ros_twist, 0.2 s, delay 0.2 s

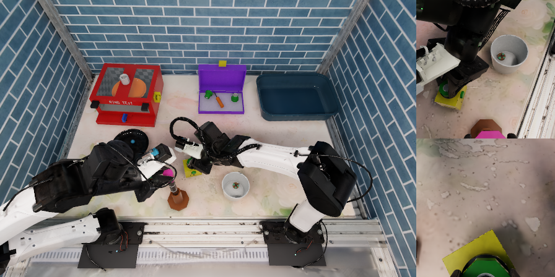R 231 40 85, 17 58 -80, 96 -29 -1, 33. L 110 95 260, 34 -69 -64, -90 -44 0, 25. Camera -118 -8 833, 51 -1 -86, -1 -100 1

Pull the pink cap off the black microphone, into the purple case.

right_twist: {linear: {x: -0.003, y: 0.002, z: 0.000}, angular: {x: 0.00, y: 0.00, z: 0.00}}
right_gripper: {position: 0.000}
left_twist: {linear: {x: 0.000, y: 0.000, z: 0.000}, angular: {x: 0.00, y: 0.00, z: 0.00}}
left_gripper: {position: 0.000}
